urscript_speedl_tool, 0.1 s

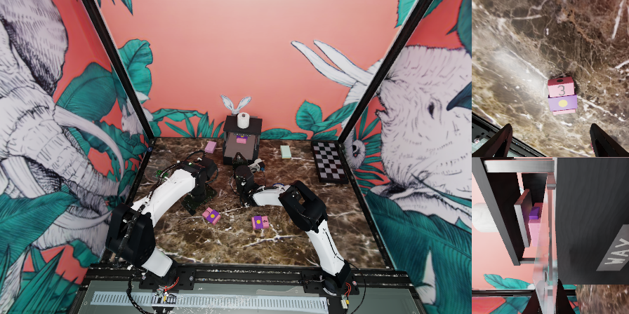R 19 712 607, -9 2 100, 1 100 -2, 8. L -136 749 363, -2 100 2, 70 0 72, 83. Camera 863, 1 77 64, 100 -1 0

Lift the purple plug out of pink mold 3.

speedl(in_tool([0.011, 0.004, 0.025, 0.00, 0.00, 0.00]), a=5) # right
rq_move(241) # right
speedl(in_tool([0.004, -0.009, 0.064, 0.13, -0.01, -0.04]), a=5) # left
rq_move(31) # left
